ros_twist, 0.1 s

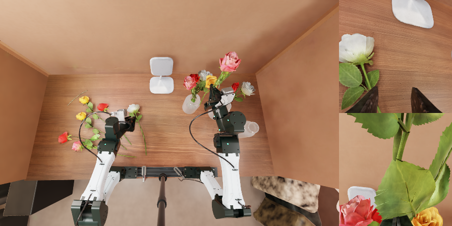R 407 -210 442, 97 25 -1, 25 -97 -4, 2. L 320 178 167, 69 -33 -65, -6 -91 41, 34. Camera 149 -7 998, 24 -4 -97, 1 -100 4

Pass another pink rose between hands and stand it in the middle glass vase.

right_twist: {linear: {x: -0.078, y: -0.262, z: 0.016}, angular: {x: -0.03, y: 0.02, z: -0.54}}
right_gripper: {position: 0.000}
left_twist: {linear: {x: -0.108, y: 0.127, z: -0.094}, angular: {x: -0.07, y: 0.88, z: 0.73}}
left_gripper: {position: 0.034}
